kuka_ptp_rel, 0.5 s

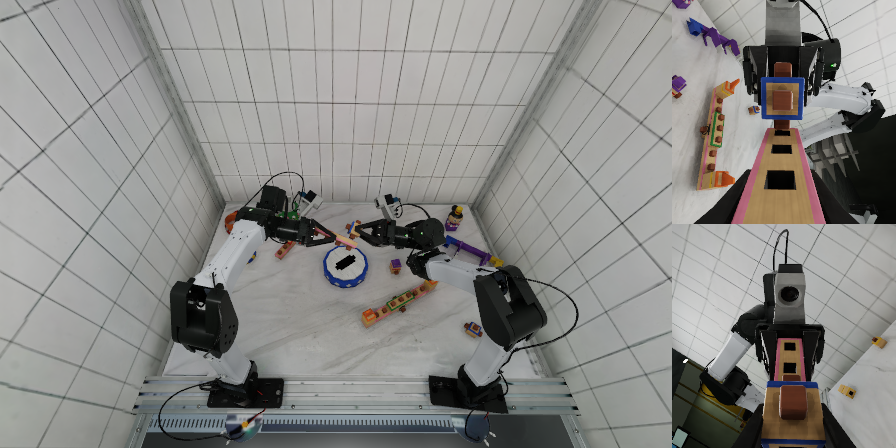R joints 29 101 58 66 -63 81, 339 0 319, 5 98 18, 50 14 -85, 31. L joints -11 95 86 -50 77 -2, 314 74 316, -8 -98 -20, -50 -13 86, 31. Camera -129 61 893, 65 0 -76, 0 -100 0

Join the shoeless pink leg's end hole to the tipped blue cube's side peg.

R: PTP_REL {A1 -0.42, A2 0.31, A3 0.26, A4 0.50, A5 -0.39, A6 0.37}
R: GRIP(0.0)
L: PTP_REL {A1 0.02, A2 1.71, A3 2.91, A4 -2.83, A5 0.05, A6 2.41}
L: GRIP(0.0)
